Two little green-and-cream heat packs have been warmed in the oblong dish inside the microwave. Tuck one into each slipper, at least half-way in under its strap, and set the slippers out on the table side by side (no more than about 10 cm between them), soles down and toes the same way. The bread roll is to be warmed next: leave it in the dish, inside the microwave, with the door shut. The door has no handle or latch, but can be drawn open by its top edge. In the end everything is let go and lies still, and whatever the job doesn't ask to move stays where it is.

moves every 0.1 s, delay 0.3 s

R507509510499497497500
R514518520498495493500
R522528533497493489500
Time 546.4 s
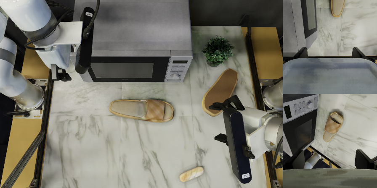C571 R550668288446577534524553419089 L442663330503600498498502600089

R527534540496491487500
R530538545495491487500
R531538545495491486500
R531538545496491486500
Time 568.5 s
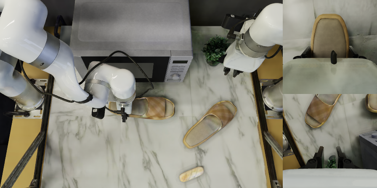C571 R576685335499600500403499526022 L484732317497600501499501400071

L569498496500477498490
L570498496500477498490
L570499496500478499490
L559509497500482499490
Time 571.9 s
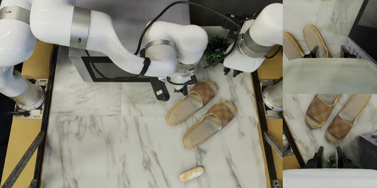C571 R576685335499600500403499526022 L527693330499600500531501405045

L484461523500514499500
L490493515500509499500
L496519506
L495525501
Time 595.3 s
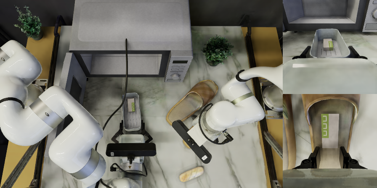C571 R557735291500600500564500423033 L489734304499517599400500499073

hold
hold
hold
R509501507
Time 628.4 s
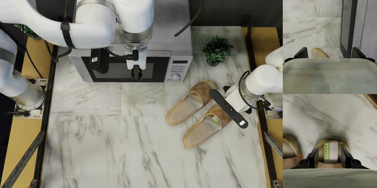C571 R591733320499600500564501423042 L495663331500600501501501400088

R500500500500500500487
R500500500500500500487
R500500500500500500487
hold
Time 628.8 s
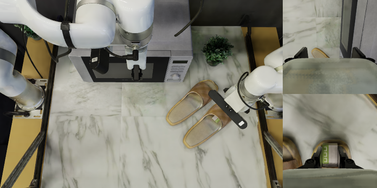C571 R592735320500600500564500423027 L495663331500600501501501400088

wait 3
R505499504
R510499508
R512497510
R512495510
R505480506
R500467502
R486458499500500503490
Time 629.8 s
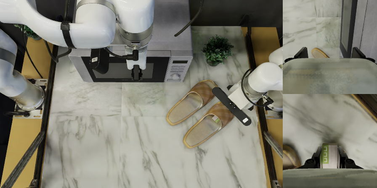C571 R596734324501600500564499423027 L495663331500600501501501400088

R480456499500500503490
R462471499
R443487498
R443500499
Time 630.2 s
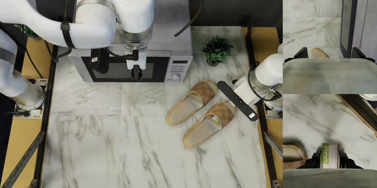C571 R596721325502600501564499423027 L495663331500600501501501400088

R442502499500499498490
R442502498
R443502498
R455502499
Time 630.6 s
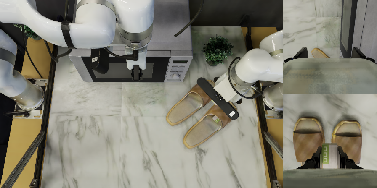C571 R573715324499600500565501424027 L495663331500600501501501400088

R467501499
R483500500
R495500500
hold
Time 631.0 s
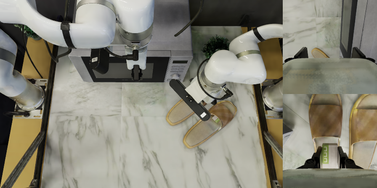C571 R553716323500600500565500424027 L495663331500600501501501400088

hold
R498513499
R496526498
R501537499
R502541500
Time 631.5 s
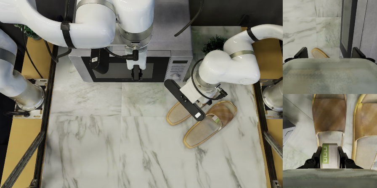C571 R549716322499600500565501424027 L495663331500600501501501400088

R505534501
R506525501
R503512501500499499514
R503504501500499499511
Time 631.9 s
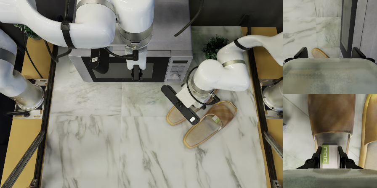C571 R548730322499600500565501424027 L495663331500600501501501400088

R501500500500500500508
hold
hold
hold
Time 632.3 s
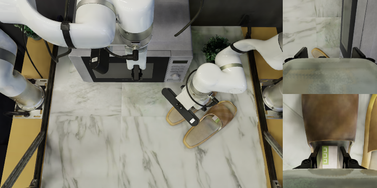C571 R549735322500600500566500424036 L495663331500600501501501400088

hold
R493500494
R485500488
R479500483
R476500480
R478500482
R482500485
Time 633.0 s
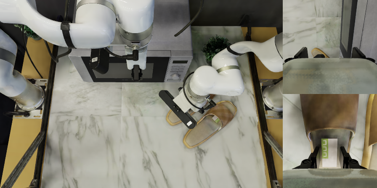C571 R546735319500600500565500424037 L495663331500600501501501400088

R490500492500500500473
R496500498500500500473
R500500500500500500481
R500500500500500500495
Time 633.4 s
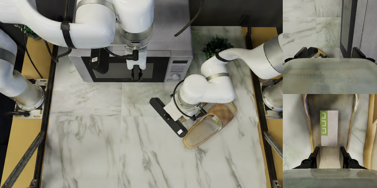C571 R538735312500600500565500424033 L495663331500600501501501400088

hold
hold
hold
R508501507
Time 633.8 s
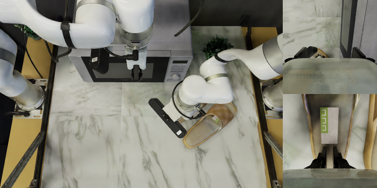C571 R538735312500600500565500424010 L495663331500600501501501400088

R515501513
R520501516
R521500517
R521500517
R520500516
R518500515
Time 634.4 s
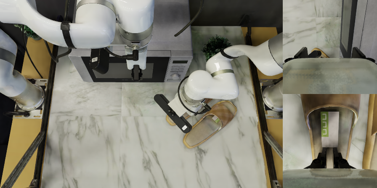C571 R542735316500600500565500424010 L495663331500600501501501400088

R516500513
R509500507
R503500502
hold
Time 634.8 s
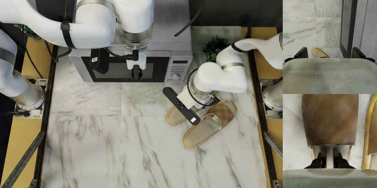C571 R551735324500600500565500424010 L495663331500600501501501400088

hold
R495491496
R490481492
R490461494
R496446499
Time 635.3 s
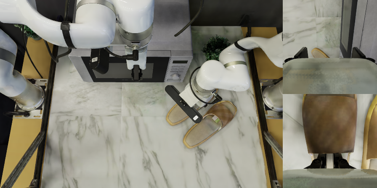C571 R553735325501600500565500424010 L495663331500600501501501400088

R508442512500500502540
R521446525500500502540
R528451531500500502540
R530453533500500502540
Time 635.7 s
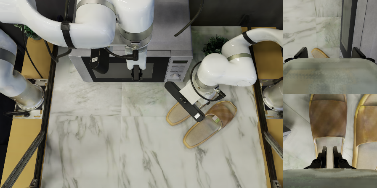C571 R552718324502600500565499424015 L495663331500600501501501400088

R532453533500501502538
R532454533500501502525
R530454533500501502510
R529454533
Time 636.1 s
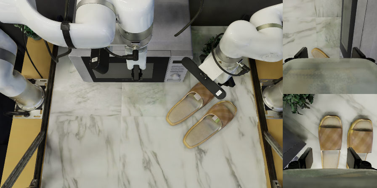C571 R565698337502600500566499425071 L495663331500600501501501400088

R522463526
R516473519
R508486509
R501495503
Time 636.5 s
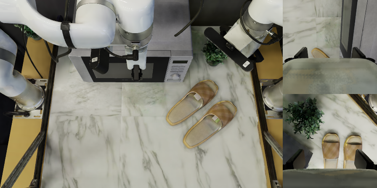C571 R579681351501600500566499425088 L495663331500600501501501400088

hold
hold
hold
hold
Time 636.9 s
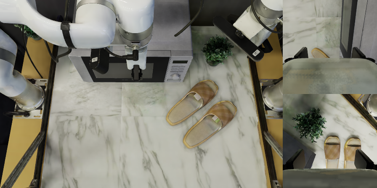C571 R582675355500600500565500424088 L495663331500600501501501400088

hold
hold
hold
hold
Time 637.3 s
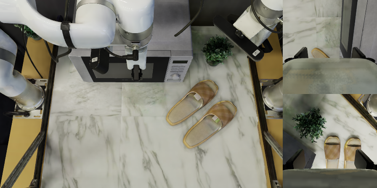C571 R582675355500600500565500424088 L495663331500600501501501400088

hold
hold
hold
hold
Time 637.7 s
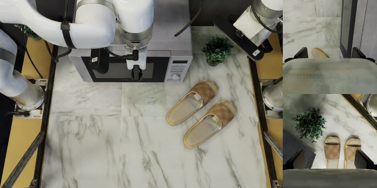C571 R582675355500600500565500424088 L495663331500600501501501400088

done
